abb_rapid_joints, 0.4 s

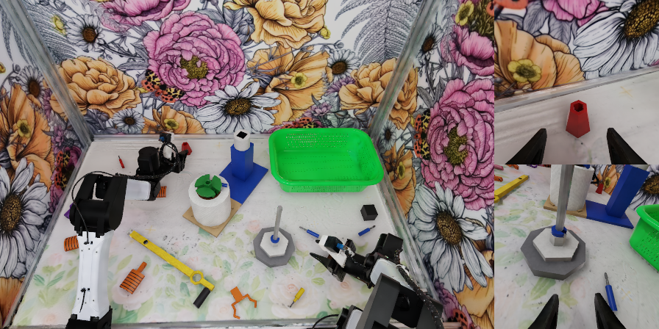R joints -32 69 18 -23 -68 -87, 220 -257 75, 57 73 -36, 82 -52 24, 36. L joints -7 138 82 42 12 3, 624 190 59, 91 -33 -24, -34 -94 1, 59. Camera -145 -50 876, 65 -1 -76, -2 -100 0
T_ROB_R: MoveAbsJ [-31.7,68.8,17.9,-23.1,-68.0,-87.3], vmax, fine, tool0;
T_ROB_R: g_MoveTo 36.0;
T_ROB_L: MoveAbsJ [-6.8,138.2,82.1,41.9,12.4,2.6], vmax, fine, tool0;
T_ROB_L: g_MoveTo 59.5;

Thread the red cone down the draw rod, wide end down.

T_ROB_R: g_MoveTo 36.6;
T_ROB_L: MoveAbsJ [-6.8,140.3,82.8,41.9,13.2,3.7], vmax, fine, tool0;
T_ROB_L: g_MoveTo 60.7;
